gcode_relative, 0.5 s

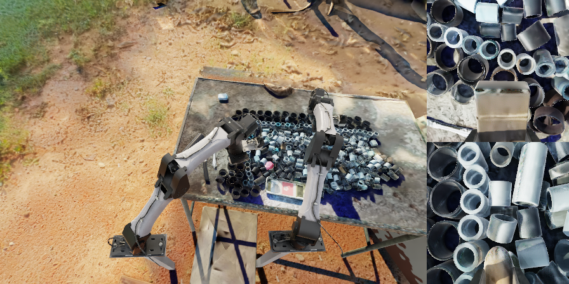R 503 -547 47, 1 -57 -82, -97 21 -16, 24. L 316 -95 118, 10 -21 -97, -97 -24 -5, 37. Camera -159 25 955, 55 -2 -83, -3 -100 0

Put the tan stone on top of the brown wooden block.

T1 G91 G1 X-0.6 Y0.9 Z29.4 A-0.4 B-2.4 C-0.1 S19.5
T2 G91 G1 X-8.7 Y37.9 Z5.1 A2.0 B-0.1 C-15.1 S31.9
